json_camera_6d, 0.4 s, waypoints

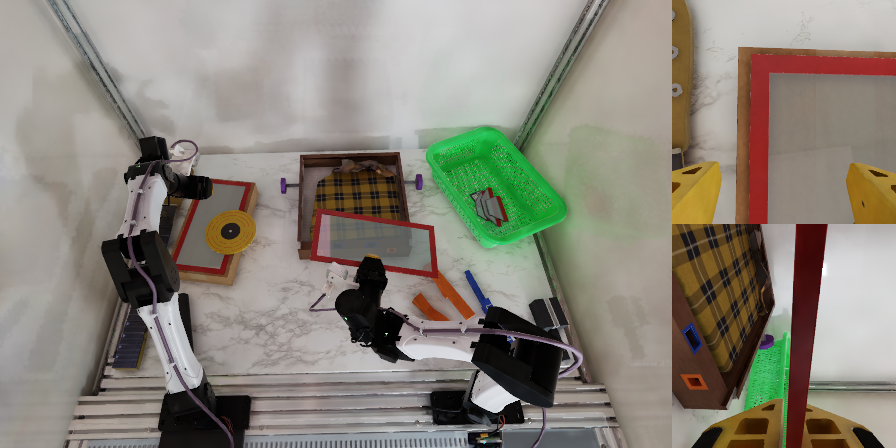R 82 80 905, 13 -76 64, 12 -63 -77, 2. L -390 -99 1084, 13 1 99, 99 8 -13, 60. Camera 986, -1 -52 -85
{"right": {"position": [0.082, 0.080, 0.905], "rotation": [-0.985, -0.172, -0.009, 0.117, -0.629, -0.769], "gripper": 0.002}, "left": {"position": [-0.390, -0.099, 1.084], "rotation": [0.083, -0.997, -0.005, 0.988, 0.083, -0.129], "gripper": 0.060}}

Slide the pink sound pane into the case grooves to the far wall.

{"right": {"position": [0.040, 0.140, 0.925], "rotation": [-1.000, -0.023, -0.002, 0.015, -0.563, -0.826], "gripper": 0.000}, "left": {"position": [-0.389, -0.099, 1.084], "rotation": [0.083, -0.997, -0.006, 0.988, 0.083, -0.129], "gripper": 0.060}}
